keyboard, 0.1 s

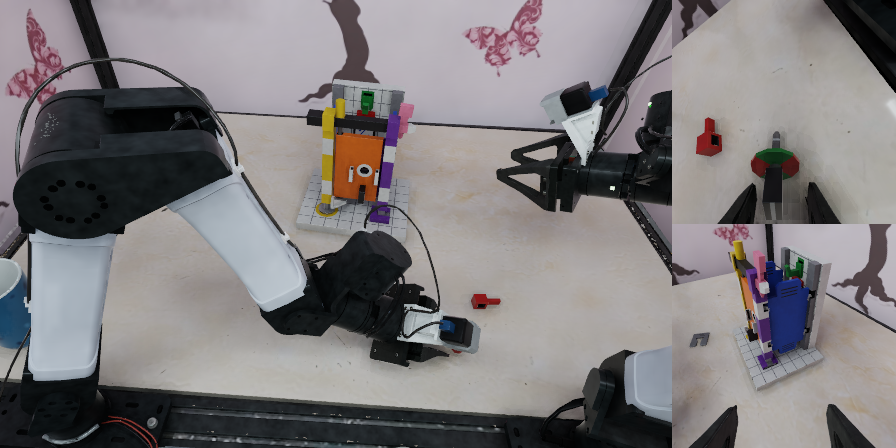R 262 351 496, -77 31 56, 60 1 80, 59. L 161 521 320, 84 54 5, -24 46 -85, 36. Camera 543, 2 69 72, 100 -3 0

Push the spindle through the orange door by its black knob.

-
